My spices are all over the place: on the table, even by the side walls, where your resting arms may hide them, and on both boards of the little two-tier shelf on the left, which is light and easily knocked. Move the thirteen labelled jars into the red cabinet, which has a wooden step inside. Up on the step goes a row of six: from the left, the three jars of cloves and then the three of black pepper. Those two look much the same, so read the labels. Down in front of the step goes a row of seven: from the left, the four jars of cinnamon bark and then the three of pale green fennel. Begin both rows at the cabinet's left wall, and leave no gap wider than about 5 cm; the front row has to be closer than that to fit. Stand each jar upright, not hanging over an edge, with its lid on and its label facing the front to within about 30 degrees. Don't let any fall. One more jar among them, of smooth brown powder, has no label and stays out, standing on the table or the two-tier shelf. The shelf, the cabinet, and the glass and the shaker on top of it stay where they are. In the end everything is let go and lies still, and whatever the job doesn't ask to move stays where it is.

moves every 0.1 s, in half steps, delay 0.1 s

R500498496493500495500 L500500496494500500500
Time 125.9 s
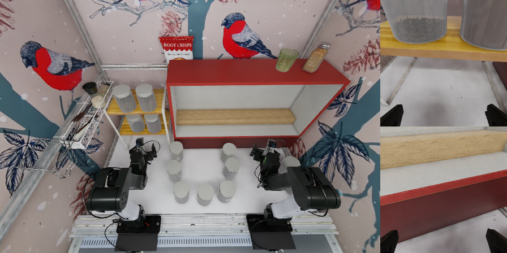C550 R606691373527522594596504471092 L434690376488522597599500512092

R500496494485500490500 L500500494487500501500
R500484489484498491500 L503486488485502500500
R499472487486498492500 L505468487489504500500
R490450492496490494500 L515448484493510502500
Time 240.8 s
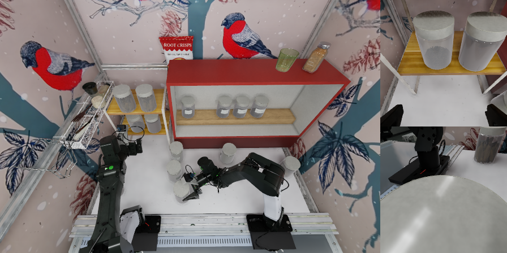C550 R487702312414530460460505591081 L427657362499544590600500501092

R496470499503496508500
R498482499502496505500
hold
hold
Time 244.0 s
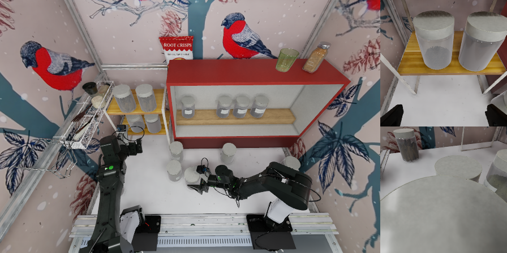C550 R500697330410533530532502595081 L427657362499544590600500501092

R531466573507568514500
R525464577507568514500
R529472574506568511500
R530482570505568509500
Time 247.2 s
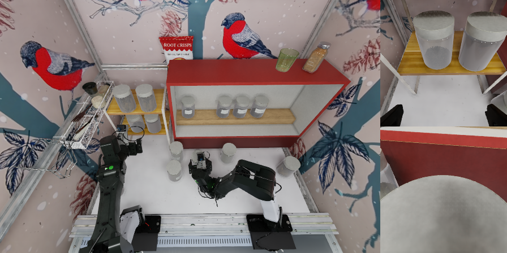C550 R512704360486528595599498515081 L427657362499544590600500501092

hold
hold
hold
R501502498501500498514
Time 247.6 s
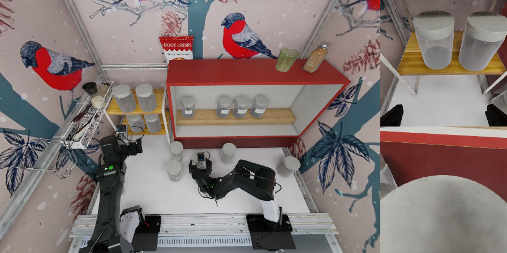C550 R512704360486528595599498515081 L427657362499544590600500501092

R501502498501500498511
R501502498501500498508
hold
hold
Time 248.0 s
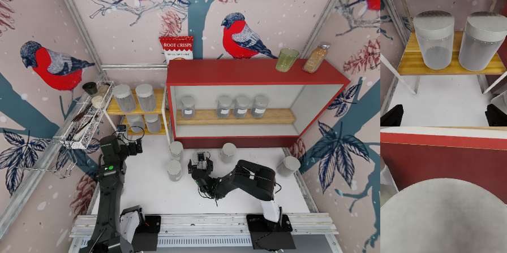C550 R512704360487527595599499514091 L427657362499544590600500501092

hold
R510500485497500497500
R521496469496500494500
R522492461498502495500
R517478462
R513470467
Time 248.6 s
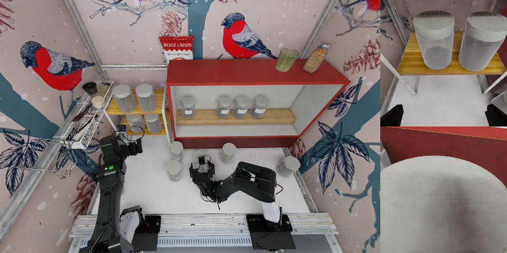C550 R514706354487529595599494515091 L427657362499544590600500501092

R517472468501506503500
R518476464
R519476462500506500500
R504470452499494502500
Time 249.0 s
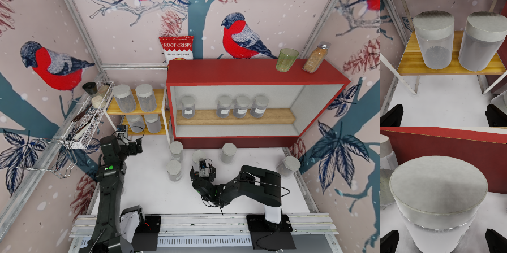C550 R515704349487529595599494515091 L427657362499544590600500501092

R492464445497484501500
R487458458497470503500
R486456475494460504500
R492458493493450502500
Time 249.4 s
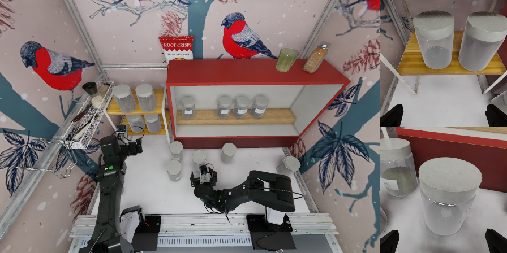C550 R515700340476530592596494526091 L427657362499544590600500501092

R489454500495442502500
R489450506497438503500
R483448504498432506500
R483454500499430504500
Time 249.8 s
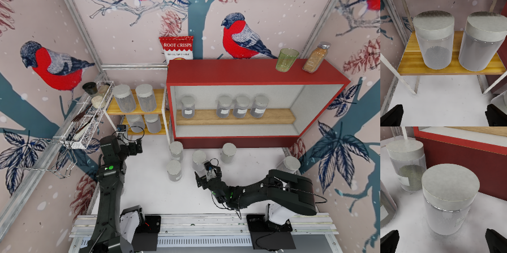C550 R517696343456534583588496548091 L427657362499544590600500501092

R483460495499430504500
R476452495502428505500
R472444495503428508500
R477448499503430508500
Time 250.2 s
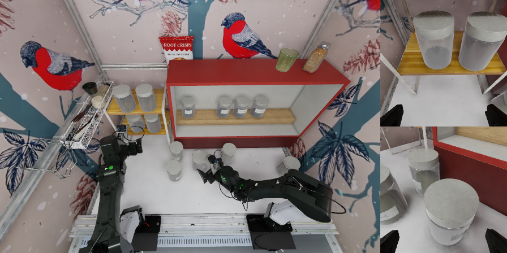C550 R519691347436534569573499568091 L427657362499544590600500501092

R478452502503432508500
R481454505505436509500
R485460505503438508500
R488472504504440506500
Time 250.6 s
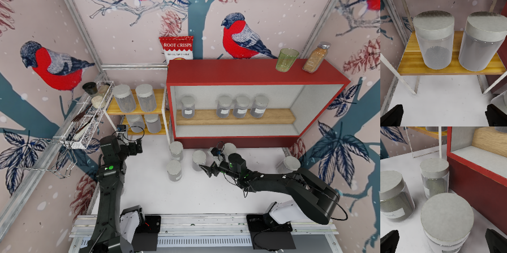C550 R519686352420531552555501584091 L427657362499544590600500501092

R491480501502444505500
R491482494502452505500
R490486492502462505500
R490488494502468505500
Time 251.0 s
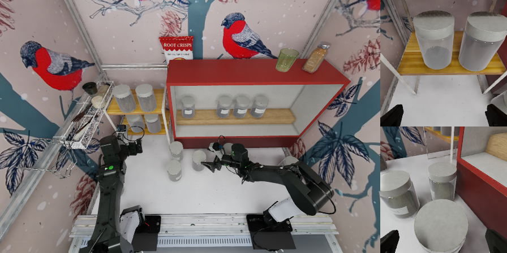C550 R519685355413530538540502591091 L427657362499544590600500501092

R492494499501474503500
R497494503501478503500
R498492506501480503500
R499492504501482503500
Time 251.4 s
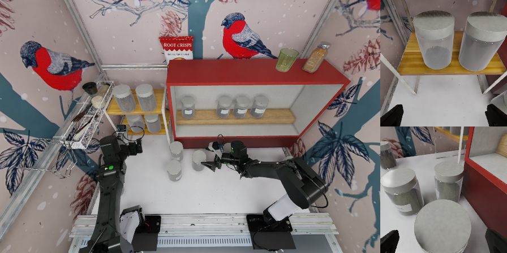C550 R518687356409530529531502595091 L427657362499544590600500501092

R497490501500486504500
R499486497500488504500
R499484497500490504500
R498482499503492503500
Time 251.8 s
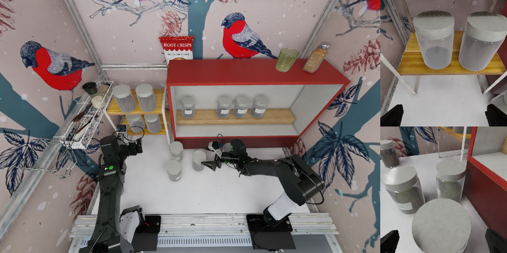C550 R518688356408530526528503596091 L427657362499544590600500501092

R500482500503494503500
R500484500503494503500
R500486500501494503500
R500490500
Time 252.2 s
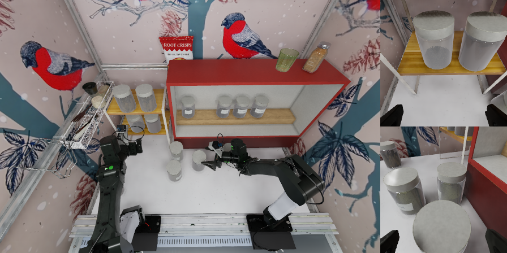C550 R518687356407529525527502596091 L427657362499544590600500501092

R499494497
R499498497
hold
hold
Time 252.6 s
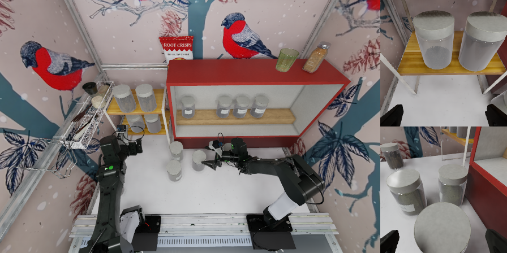C550 R518686356407528523525502597091 L427657362499544590600500501092

hold
hold
R494514500504504501500
R487532499505506504500
R483552500503506503500
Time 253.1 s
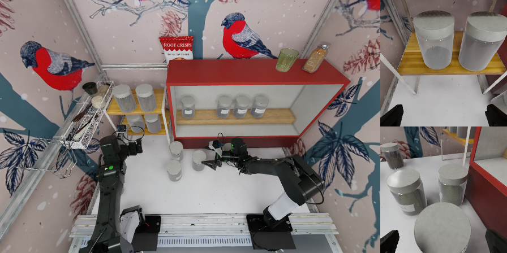C550 R518686356407528524525501597091 L427657362499544590600500501092

R480570496
R480552503
R479532509503504503500
R477518515507504505500
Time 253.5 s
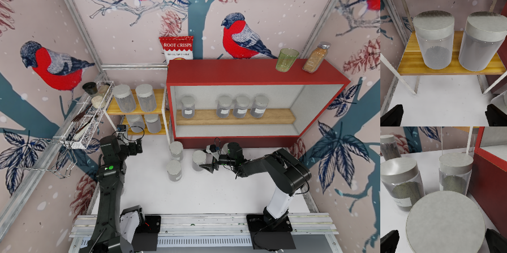C550 R515695356407528524525502597091 L427657362499544590600500501092

R474516518507504505500
R474520518505504504500
R475524514503506503500
R479534509499504502500
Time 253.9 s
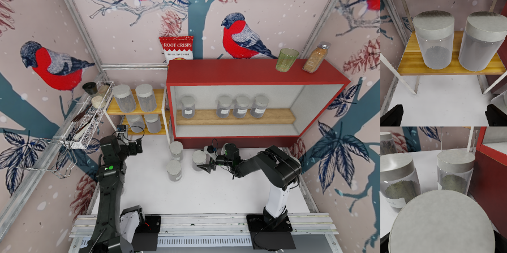C550 R512699358407527524525500597091 L427657362499544590600500501092

R480540503498504499500
R488534502496504499500
R496522500
R499510502
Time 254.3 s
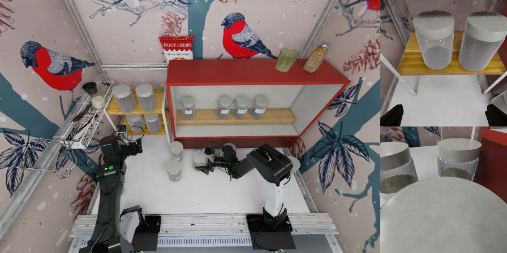C550 R510704357407529524525502597091 L427657362499544590600500501092

R499508502
R499510502498504499494
R500512500498504499494
R500512500498504499488
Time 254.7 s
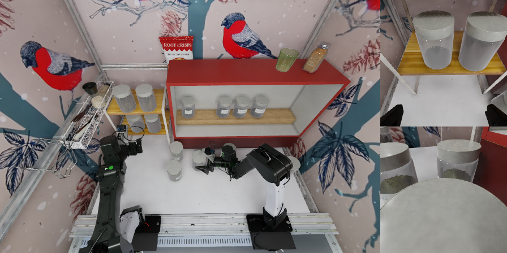C550 R510704358407528524525501597087 L427657362499544590600500501092

R500512500498504499488
R500512500496502499488
R499510497496502499488
R499510497496500499494
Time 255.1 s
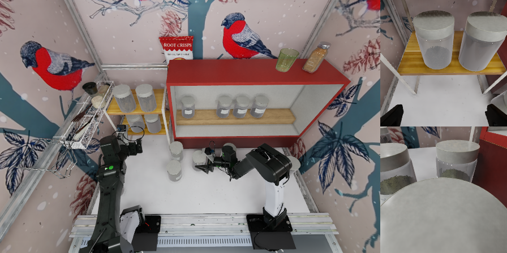C550 R510704358407527524526501597080 L427657362499544590600500501092

R500510496496500499494
R500498496496500499494
R497488497494500498504
R501470498
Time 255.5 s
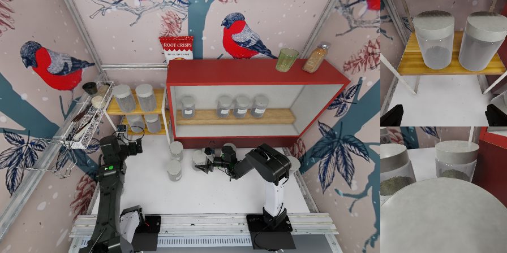C550 R509704358407527525526501596080 L427657362499544590600500501092

R503452499499498497500
R504452500
R501456503
R500460506507498505500
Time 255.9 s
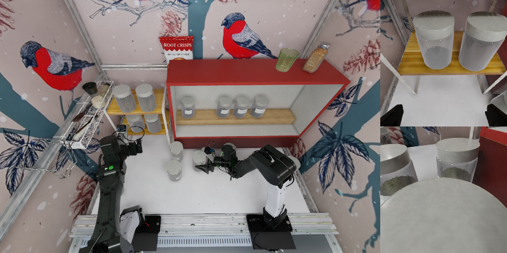C550 R510703357408531524527505596080 L427657362499544590600500501092

R499462508509498506500
R496458509510498506500
R496456509510498506500
R496458509510498506500
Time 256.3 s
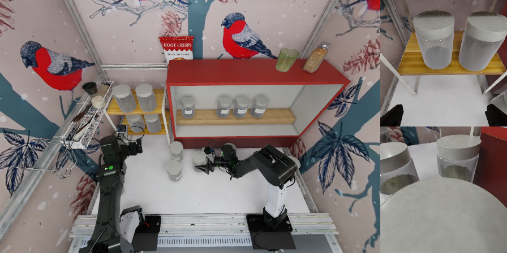C550 R510703357408532524527506596080 L427657362499544590600500501092

R497464507510498506500
R497482503505498504500
R499496497
hold
